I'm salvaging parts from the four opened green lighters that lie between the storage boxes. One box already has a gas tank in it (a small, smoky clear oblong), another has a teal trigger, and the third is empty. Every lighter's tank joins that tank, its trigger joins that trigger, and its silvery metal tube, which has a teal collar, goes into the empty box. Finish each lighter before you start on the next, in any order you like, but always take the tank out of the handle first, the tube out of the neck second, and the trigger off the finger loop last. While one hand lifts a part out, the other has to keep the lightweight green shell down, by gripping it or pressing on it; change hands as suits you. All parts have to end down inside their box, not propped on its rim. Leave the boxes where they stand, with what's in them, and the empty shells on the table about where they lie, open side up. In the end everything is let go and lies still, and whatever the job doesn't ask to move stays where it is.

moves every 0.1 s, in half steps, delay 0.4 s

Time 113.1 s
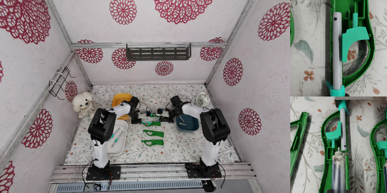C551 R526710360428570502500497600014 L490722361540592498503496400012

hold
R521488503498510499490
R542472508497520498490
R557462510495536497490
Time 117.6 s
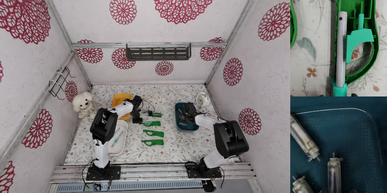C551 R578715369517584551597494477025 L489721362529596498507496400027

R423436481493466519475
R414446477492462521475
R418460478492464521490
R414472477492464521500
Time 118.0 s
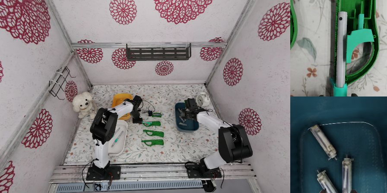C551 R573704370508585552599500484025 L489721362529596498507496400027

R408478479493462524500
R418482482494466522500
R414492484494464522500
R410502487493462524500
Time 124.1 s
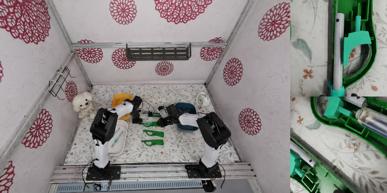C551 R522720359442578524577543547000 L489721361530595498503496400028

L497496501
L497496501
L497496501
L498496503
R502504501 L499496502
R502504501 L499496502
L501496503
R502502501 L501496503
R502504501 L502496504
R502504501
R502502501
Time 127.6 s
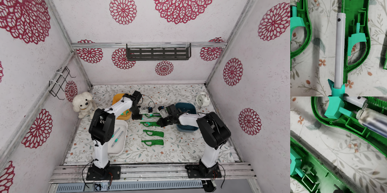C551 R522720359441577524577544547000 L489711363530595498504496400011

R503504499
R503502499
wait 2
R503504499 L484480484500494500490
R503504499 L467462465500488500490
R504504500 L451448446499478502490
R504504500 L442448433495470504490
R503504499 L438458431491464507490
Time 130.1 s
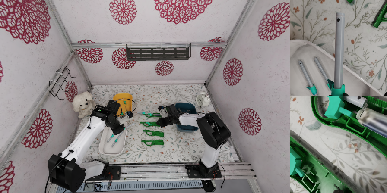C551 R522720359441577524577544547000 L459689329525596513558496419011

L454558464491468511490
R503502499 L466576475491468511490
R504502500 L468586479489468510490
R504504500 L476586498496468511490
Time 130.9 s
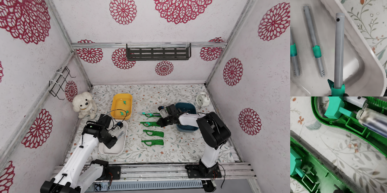C551 R522720359441577524577544547000 L448701314518598513578494438011

R504502500 L494542518505494507514
R503502499 L493532512502494508513
L493518512502496508511
L493518508500496507500
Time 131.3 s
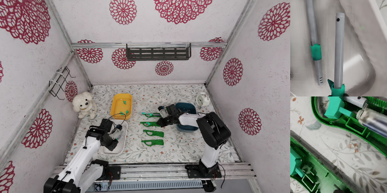C551 R522720359441577524577544547000 L447711315516598514583494445011

R504504500 L492518502498496508500
R504504500 L490518501498496508500
R503504499 L491504499496498507500
L495486501
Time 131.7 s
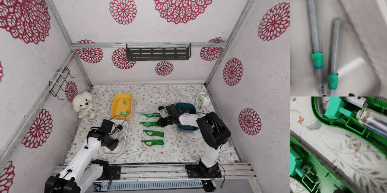C551 R522720359441577524577544547000 L447713316516597517584495446022

L514462515502506501500
R504502500 L532444528504510498500
R504502500 L553432545504524493500
R503504499 L563432551504532489500
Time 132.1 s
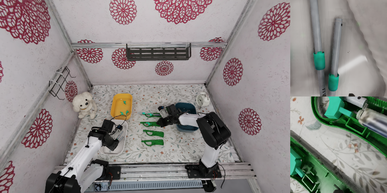C551 R522720359441577524577544547000 L447714316514598515584496447022

L567442551504538486500
L572450547505544484500
R503504499 L556466531503536488500
R504502500 L561472534504538486500
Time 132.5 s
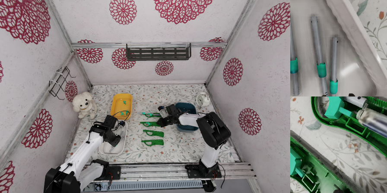C551 R522720359441577524577544547000 L453705324516597517579498439022

R504502500 L566474541505542484500
R503504499 L559476537505536484500
R503504499 L564480545508540482500
L570484546509544480500
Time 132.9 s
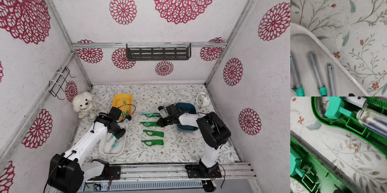C551 R522720359441577524577544547000 L461700330523596515568495427022

R503502499 L562486541509536484500
L566490546510538483500
R503504499 L571494549511542481500
R504504500 L561494543508536482500
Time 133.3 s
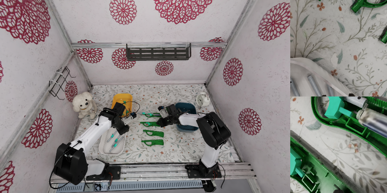C551 R522720359441577524577544547000 L469699337530595511555492417022

R504504500 L565504543509538480500
R503502499 L568508542509542480500
L559504537510536483500
L562512541511536481500
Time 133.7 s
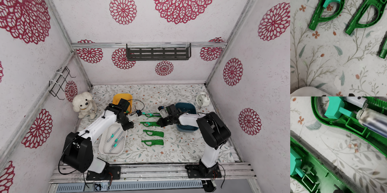C551 R522720359441577524577544547000 L477701344537593508540492409022

R503504499 L561516538509538480500
R503504499 L554512534508532482500
R504504500 L552516530507530483500
R504502500 L547514523507528483500
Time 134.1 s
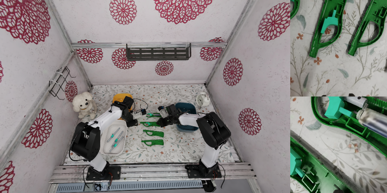C551 R522720359441577524577544547000 L484704349542591504526492404022

R503502499 L546514525507526483500
R503504499 L541514522506524485500
L533506515505518487500
R503504499 L531500514504516489500
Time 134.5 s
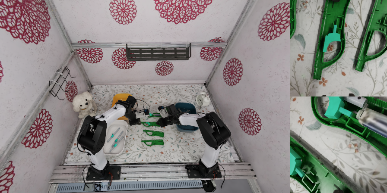C551 R522720359441577524577544547000 L489709354546589501514494401022

R503504499 L530500513504512489500
L530502513502512489500
R503502499 L526506511501510491500
R503502499 L526506511501510491500
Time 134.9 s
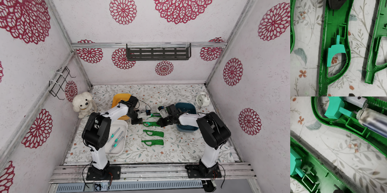C551 R522720359441577524577544547000 L492713357548588499507495400022

R503504499 L525504508501510491500
R503502499 L524500507501508491500
R503502499 L520496505501508491500
R503504499 L517492503501508491500
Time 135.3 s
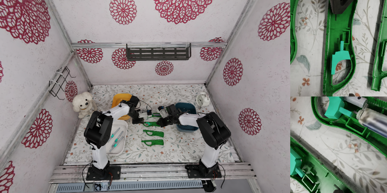C551 R522720359441577524577544547000 L494715358548587499504496400022

R504504500 L518492501499508490500
R504502500 L516492500499506490500
R503502499 L515494502499506490500
L512496500500506493500
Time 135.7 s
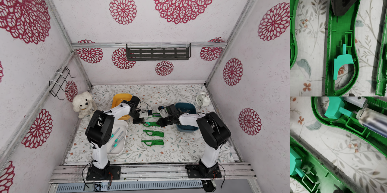C551 R522720359441577524577544547000 L495716359549587499503496400022

R503504499 L509498501
R504504500 L504498500
R504502500
R503502499
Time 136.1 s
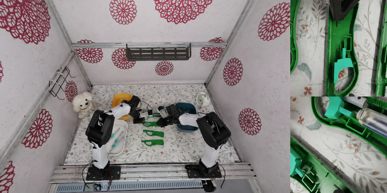C551 R522720359441577524577544547000 L497715359551586497501496400022

hold
hold
R503504499 L503510502
R503504499 L508518502499502502500
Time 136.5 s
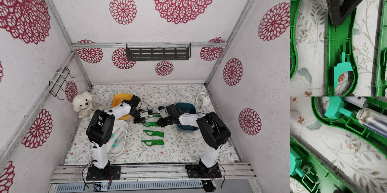C551 R522720359441577524577544547000 L498715359553585497500496400022

R503502499 L511522502
R504502500 L509516501
R504504500 L506512501
R503504499 L506510501
L506514501
L505518499
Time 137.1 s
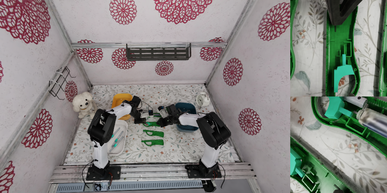C551 R522720359441577524577544547000 L499718359552585495499495400023

R504504500 L504520498
R504504500 L502518497
R503502499 L499514495
R503504499 L497512494
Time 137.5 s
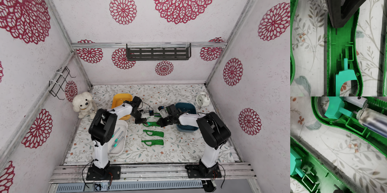C551 R522720359441577524577544547000 L500718360553585496498497400023

L495510493
R504504500 L496512491
R503504499 L494512490
L494510490
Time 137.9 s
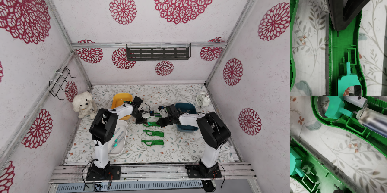C551 R522720359441577524577544547000 L501719360553585497497498400023

L495508493
R503502499 L497504498
R503502499
R504504500
R504504500
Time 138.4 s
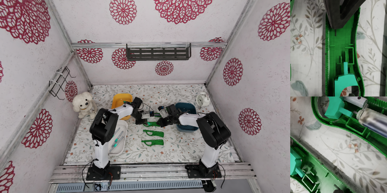C551 R522720359441577524577544547000 L500720359553585496498496400023

R504504500
R503502499
L499500502502500501477
L499500502500500500477
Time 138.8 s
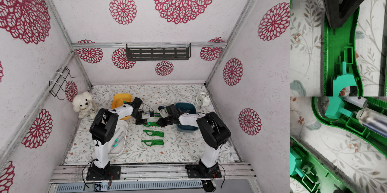C551 R522720359441577524577544547000 L500721359552585496498496400023

L500500500500500500493
hold
hold
hold
L500494500
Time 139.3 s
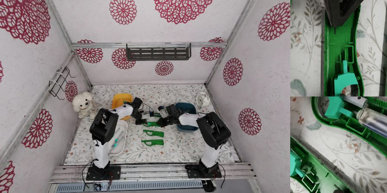C551 R522720359441577524577544547000 L500721359552585496499496400005

L500488500
L500476500
L500466500
L501442503
L502420504
L501426505
L501442503
L499462497
L498472499
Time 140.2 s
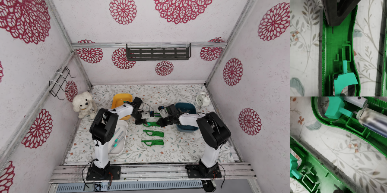C551 R522720359441577524577544547000 L500718359551586494499494400005

L501472503
L501472503
L501472505506500497496
L503476506506500497496
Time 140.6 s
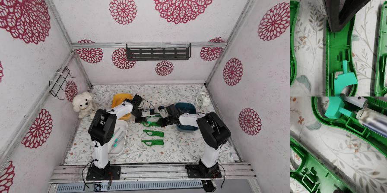C551 R522720359441577524577544547000 L500714359551586494499494400005

L502486504
L501496503
hold
L500504500
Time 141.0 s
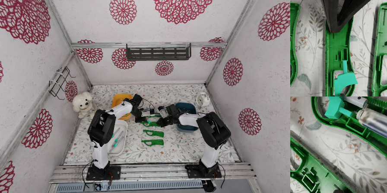C551 R522720359441577524577544547000 L500711359552585496499496400005

L500504500
L500504500
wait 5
R495492504 L479488516499498502496
R489482510 L460472532498496503496
R490480513 L461474531
R486476515 L448476537496494507496
R484470519 L440486527491494511496
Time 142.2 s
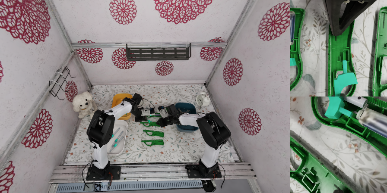C551 R522720359441577524577544547000 L500710359552585496499496400005

R482466522 L435484532490492513496
R482466522505500503500 L427484538490490513496
R483466520507500504500 L422488538489490515496
R483466520509500505500 L424494534488490516496
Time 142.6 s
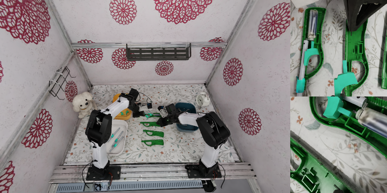C551 R521720359443579521577544546000 L494702367552586500503499400005

R483466520510502506500 L422502533486490515496
R483466520510502506500 L421506535486490515496
R483466520510502506500 L425510533486490515496
R484468519510500506500 L424516534486490515496
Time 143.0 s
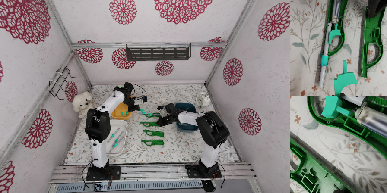C551 R521720359444581520578543545000 L484696376548588505511500401005

R486468520510500506500 L424520534486490515496
R487470518509500508500 L434522526486492512496
R487470518509500508500 L430528529486492512496
R491474516508500507500 L427530529486490512496
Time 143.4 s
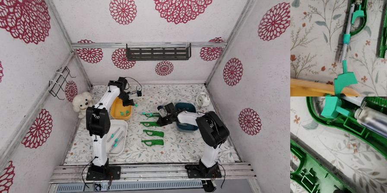C551 R521720359445581520579543544000 L473693385542590507518500402005

R490476513508498507500 L441528521487494511496
R492480509508498507500 L439544520487492511496
R494484506506498506500 L439556520486492512496
R496490502 L446558521487492511496
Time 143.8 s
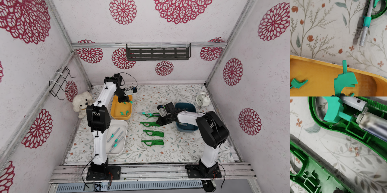C551 R521719360445581521579542544000 L463693393537592509524500403005

R498488499 L457578514488492512496
R500484496 L468594502489490510496
R500486496 L480578498490494508496
R500480496 L487570506499492506496
